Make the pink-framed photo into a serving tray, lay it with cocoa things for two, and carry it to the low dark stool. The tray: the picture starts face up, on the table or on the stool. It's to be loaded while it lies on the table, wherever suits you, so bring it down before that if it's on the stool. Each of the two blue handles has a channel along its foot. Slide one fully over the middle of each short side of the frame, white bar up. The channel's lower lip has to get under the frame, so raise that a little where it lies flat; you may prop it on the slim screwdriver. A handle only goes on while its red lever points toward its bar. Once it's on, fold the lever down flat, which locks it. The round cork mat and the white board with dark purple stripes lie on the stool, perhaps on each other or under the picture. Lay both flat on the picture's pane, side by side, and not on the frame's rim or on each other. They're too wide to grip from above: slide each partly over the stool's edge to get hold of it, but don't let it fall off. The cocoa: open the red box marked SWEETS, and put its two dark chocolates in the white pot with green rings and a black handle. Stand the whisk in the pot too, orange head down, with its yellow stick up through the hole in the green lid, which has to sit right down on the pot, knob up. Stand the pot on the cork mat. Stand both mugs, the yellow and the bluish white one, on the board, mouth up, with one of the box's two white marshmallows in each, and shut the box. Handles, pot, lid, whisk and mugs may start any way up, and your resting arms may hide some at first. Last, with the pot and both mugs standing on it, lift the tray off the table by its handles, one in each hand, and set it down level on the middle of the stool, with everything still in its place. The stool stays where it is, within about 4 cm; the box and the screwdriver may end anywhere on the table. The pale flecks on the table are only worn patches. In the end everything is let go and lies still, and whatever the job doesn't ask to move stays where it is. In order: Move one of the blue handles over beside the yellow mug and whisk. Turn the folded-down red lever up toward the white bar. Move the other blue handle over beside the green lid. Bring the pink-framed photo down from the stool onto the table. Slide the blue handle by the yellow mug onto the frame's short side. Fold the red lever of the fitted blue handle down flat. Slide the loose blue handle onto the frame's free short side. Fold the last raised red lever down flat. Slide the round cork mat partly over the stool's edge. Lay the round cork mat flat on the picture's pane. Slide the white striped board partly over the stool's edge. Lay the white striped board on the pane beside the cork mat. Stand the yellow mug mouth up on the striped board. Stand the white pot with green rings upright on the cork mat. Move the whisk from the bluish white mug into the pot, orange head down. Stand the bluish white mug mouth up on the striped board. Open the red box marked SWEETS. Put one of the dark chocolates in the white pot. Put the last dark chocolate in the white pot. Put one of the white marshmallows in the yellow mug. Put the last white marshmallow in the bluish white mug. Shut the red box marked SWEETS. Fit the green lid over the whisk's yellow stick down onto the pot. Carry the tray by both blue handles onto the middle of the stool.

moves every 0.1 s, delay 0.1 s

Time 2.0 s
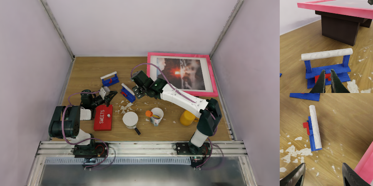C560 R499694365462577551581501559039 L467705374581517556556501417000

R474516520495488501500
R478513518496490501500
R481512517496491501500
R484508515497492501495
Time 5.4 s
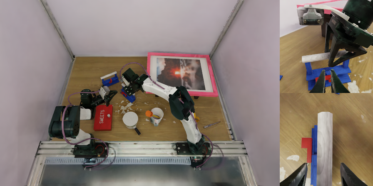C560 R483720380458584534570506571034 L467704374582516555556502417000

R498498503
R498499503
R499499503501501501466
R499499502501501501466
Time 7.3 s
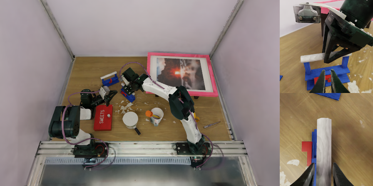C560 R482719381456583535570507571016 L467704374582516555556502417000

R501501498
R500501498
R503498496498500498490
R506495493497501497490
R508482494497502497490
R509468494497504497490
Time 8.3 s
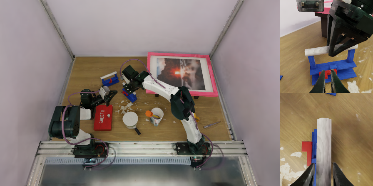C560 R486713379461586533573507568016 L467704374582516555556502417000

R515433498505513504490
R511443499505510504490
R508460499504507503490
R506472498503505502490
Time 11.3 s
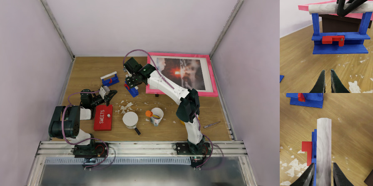C560 R490694378463583542582507557016 L467704374581516557557503418000

L523502521
L524501524500500500500
L522502522
L520503520
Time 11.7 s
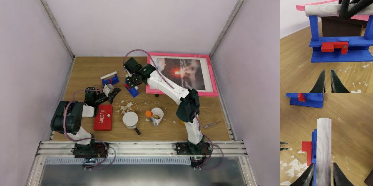C560 R490694378463583542582507557016 L473704379581517556556503417000

L518504516499500499500
L517504515
L514503512
L511502509
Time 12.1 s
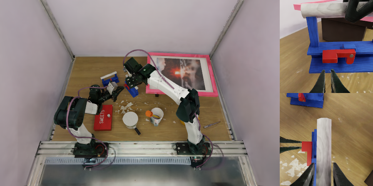C560 R490694378463583542582507557016 L478706383582517555556502417000

L508501507
L506500506
L505500506
L505501505498501500500
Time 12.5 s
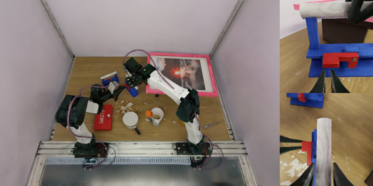C560 R490694378463583542582507557016 L479706384581517556556502417000

L504496506
L503492507
L503487504
L503483501499500500500
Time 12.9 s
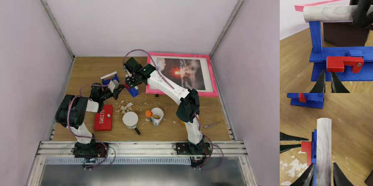C560 R489694378463583542582508557016 L479705385581518556556501417000

L504477497
L505475495
L508478492
L510481490500500499500
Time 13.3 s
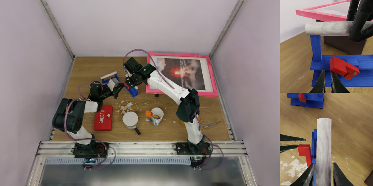C560 R489694378463583542582508557016 L480699384581517556557502418000

L511485489
L511489489500501499500
L508495490
L506500491
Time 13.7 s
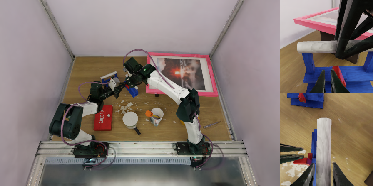C560 R489694378463583542582508557016 L483694382581515556556504417000

L504504493
L503504494497500500500
L502505494497500500500
L502505494497500500500
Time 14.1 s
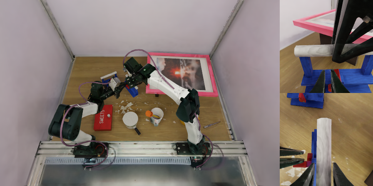C560 R489694378463583542582508557016 L483693382581515556556504417000

L500505493497502500500
L499505492497503501500
L492503492497503501500
L485501490498503501500
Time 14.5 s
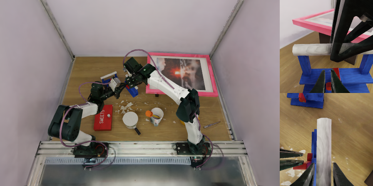C560 R489694378463583542582508557016 L484693381582516556556502417000

L477500487
L471501485499501500500
L477503485
L484504487499502501500
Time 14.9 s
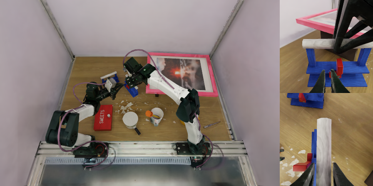C560 R489694378463583542582508557016 L477692378581516557557502418000

L493504491500503501500
L497506494500503501500
L498507495
L499506496
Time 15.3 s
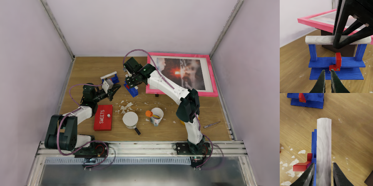C560 R489694378463583542582508557016 L474691376581515556557501418000

L498505497
L498504498
L498504498
L499504499
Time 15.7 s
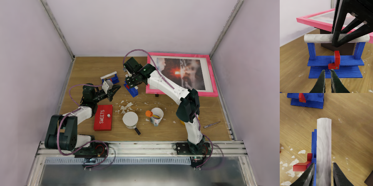C560 R489694378463583542582508557016 L474692376582515555556502417000

L500503499
L500502500
L500502501
L500502501
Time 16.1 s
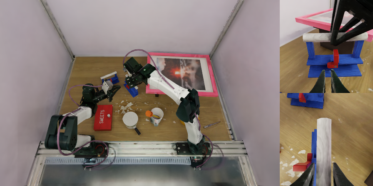C560 R489694378463582542582508557016 L474692375582516555555502416000

L500502501
L500502501
hold
hold
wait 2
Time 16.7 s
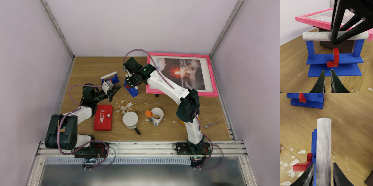C560 R489694378463582542582508557016 L474693375582516554555502416000

hold
R505494496 L496514499494501505514
R509488492500501499490 L493528498488503510506
R515470486502502500490 L483530508484504517507
R520452480504503501490 L476522519483505522500
R529430474506505503490 L468512530484506525509
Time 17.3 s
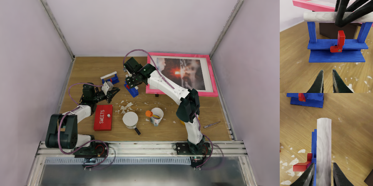C560 R490693377463583542582507557016 L471700377580529552555498416005

R534413470509507505490 L465512531482507527507
R544414465509510506490 L463519527478507529511
R555426461508513505490 L462522524476507531507
R569453455503517501490 L461520522476507531511
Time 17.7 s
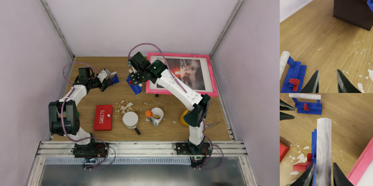C560 R497672370460577550584509554016 L460701393571554545553501415017

R578477453499519498490 L460518521476507531507
R583498453495521495490 L462511523479506528510
R584508454494522494490 L464506525483506526506
R583508457495522495490 L473502517487505520506
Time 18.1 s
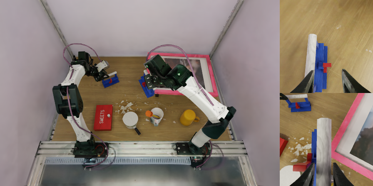C560 R517662357466575556591510541016 L449706407555577532549501413029

R582507459496522497490 L480498510491503515500
R576512465498522498490 L488499496492502509500
R572520471498522499490 L493497492494501505500
R559539479497519498490 L497497491496501503500
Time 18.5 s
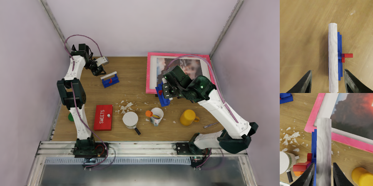C560 R537663344475577559596512524016 L444708413544586525546502411032

R547553487497517497490 L498496493497501502500
R531563496497513497490 L499495496
R517564504499510499490 L499494497
R509562510500509500490 L500495498
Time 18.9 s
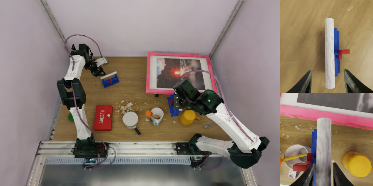C560 R552683337487581557599510509016 L443708412543588522546500411032

R506562511501508501490 L500498498
R504555510502506501490
R503549509502505501490
R501539507502503501490
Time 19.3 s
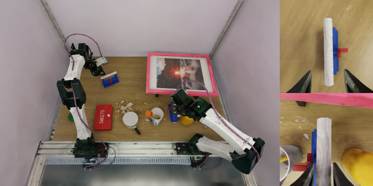C560 R554703338491583554600508504016 L443707411542588521545500411032

R501534505502503501490
R502526503
R503519502501502500490
R503509502
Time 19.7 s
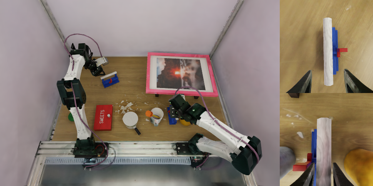C560 R554712338491583554600508503016 L443707411542588521545500411032

R503504502
R504503501
R505504500
R506504499
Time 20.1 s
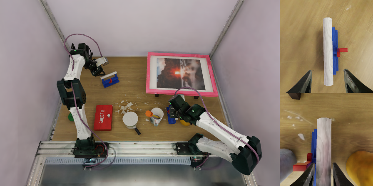C560 R554712339490582556599509503016 L443707411542588521545500411032

R505504499
R503502499
R502501499
R502500499
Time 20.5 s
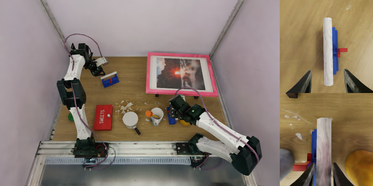C560 R554713339491583555600509502016 L443707411542588521545500411032

R502500499
R502500499
R502500499
R502501499
R502501499
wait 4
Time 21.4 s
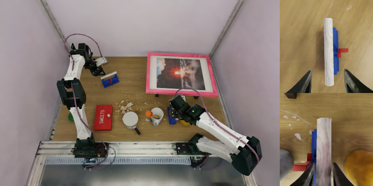C560 R555713339492583556600508502016 L443707411542588522545500411032

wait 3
R499501502 L502502504502500500500
R498502503501500501490 L503505508503499500500
R498506503 L508515509
R497510503 L511525506
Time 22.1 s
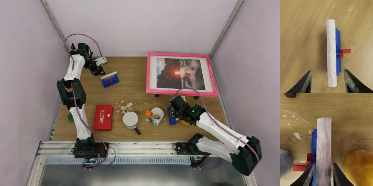C560 R555714338493583555600508502016 L443707413542587524545503411032

R497512504 L514534502498499500500
R496512505 L518535501497500500500
R496509506502500502490 L517530503
R495506506502500502490 L514528502497500500500
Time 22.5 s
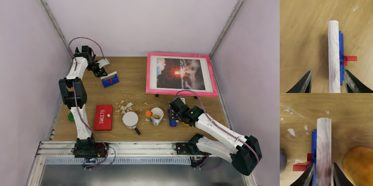C560 R556719337494584554600507502016 L446715415543587524545503411032

R495502506502500502490 L510523499497499500500
R496501505 L507518498497499500500
R496501505 L505514496497499500500
R497501504 L504511496
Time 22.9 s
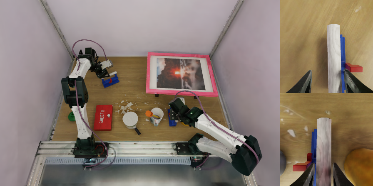C560 R556719338493583555600507502016 L448718416543587524545503411032

R497501504 L504510495497499500500
R497501504 L504510494497499500500
R497501504501500501527 L504510493497499500500
R498500503501500501527 L504508494497500501500
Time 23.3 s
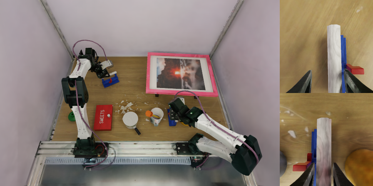C560 R556720338493583555600508502017 L448720416543587524545502411032

R498500502501500501524 L502503497
R499500500
L499498500
L499498500
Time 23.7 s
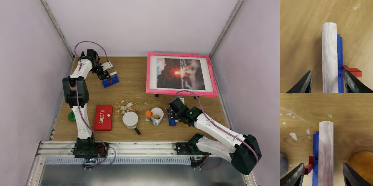C560 R555720339492582556600508501041 L449722415542588522545501411032

L499498500
L499498500500500500467
L500498500500500500467
L500498500500500500482
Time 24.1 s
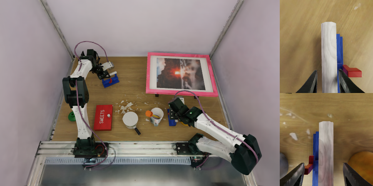C560 R555720339492582556600508501041 L449722415542588522545501411017

L500498500500500500485
L500498500500500500485
L500498500500500500485
R504499495498501499500 L500498500
R506498491497501498500 L500498500
R508492486497501497500 L500498500
R510485481496501496500 L500498501
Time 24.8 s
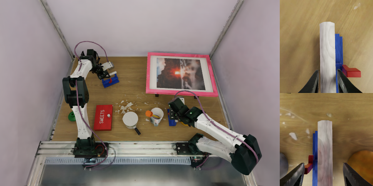C560 R555720338493583556600509500041 L449722415542588522545500411015

R505471480498500497500 L500498501
R499455485501500500500 L500498501
R496455490503500502500 L500499502
R498464493503500502500
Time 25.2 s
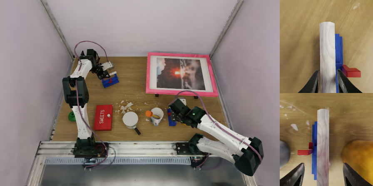C560 R555712333493584554600507501041 L449721414542588522545500411015

R502480494
R503489496
R502491499
R500491501
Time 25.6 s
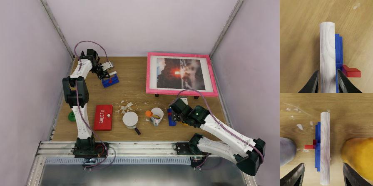C560 R556708331493584554600508501041 L449721415542588522545500411015

R499490502
R498490502
R498491502
R499494502
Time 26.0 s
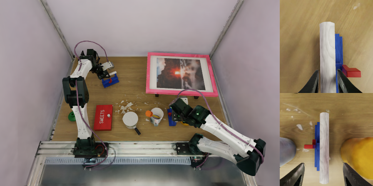C560 R556706332493583555600508501041 L449721415542588522545500411015

R500497501
hold
hold
hold
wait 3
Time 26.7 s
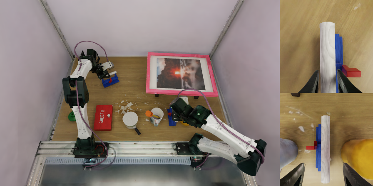C560 R555705332492583556600508501041 L449721415542588522545501411016

R503497504500496499500 L500499498
R506494508500492498500 L500497496498500499490
R517482520503492498500 L500491495
R526472529505493500500 L500485494
R534463539508495501500 L496473495500498499490
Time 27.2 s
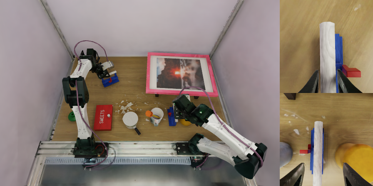C560 R562702336495582557600505500041 L449719416542588523545502411016

R537460544510494502500 L492462496502496499490
R535462547511492502500 L474462479501490499490
R533464549512490501500 L459462463500484499490
R532469554512489500500 L442465446499478499490
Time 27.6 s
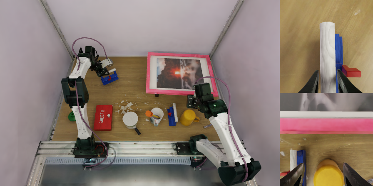C560 R577691347500577564600506493041 L447715415541588525548502412016

R534470557514489500500 L435466441499475500490
R540473562516490500500 L437472442500474500490
R546474565519491499500 L440479443500473501490
R549484566519492499500 L446486438499470501490
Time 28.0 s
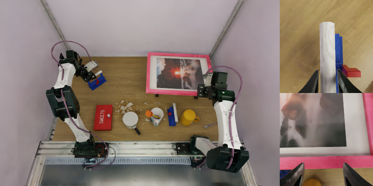C560 R595686363501573568600505492041 L424704397534587535571501429016

R550489565519493499500 L449489434499467501490
R546495560517493499500 L462494428499465501490
R542497555516494499500 L473499424499463501490
R530493543515494499500 L490508424498464500490
